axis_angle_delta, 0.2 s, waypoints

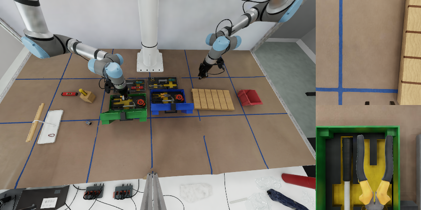R 445 -189 71, 0 0 -100, -100 -3 0, 27. L 291 419 124, 0 0 -100, 100 0 0, 31. Camera 856 -3 807, -42 7 -91, 6 100 5

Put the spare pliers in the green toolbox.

right position: 0.0 0.0 -1.1; rotation: -0.84 0.54 0.02 0.1; gripper: 0.0
left position: 0.0 0.0 0.0; gripper: 3.1
